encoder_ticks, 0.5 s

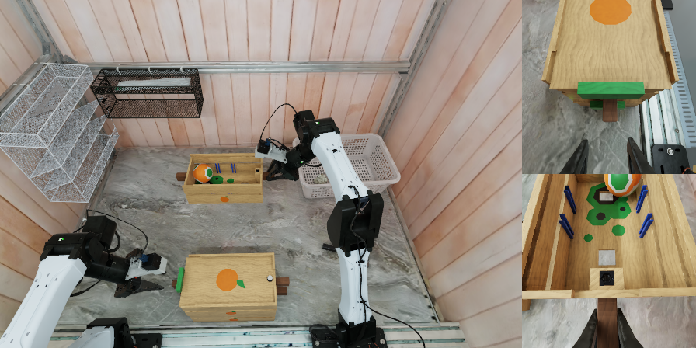R joints 12 126 131 -84 -42 -71, 419 -101 217, 0 68 -73, 100 -4 -3, 16. L joints 2 56 49 -84 45 92, 125 189 166, 0 -71 -71, -100 0 0, 33. Camera -119 -62 882, 63 -1 -77, -2 -100 0
2189,3478,3539,1094,1575,1245,16,2067,2687,2603,1098,2563,3098,33

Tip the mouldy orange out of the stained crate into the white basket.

2190,3466,3545,1094,1561,1242,0,2067,2687,2603,1098,2563,3098,34
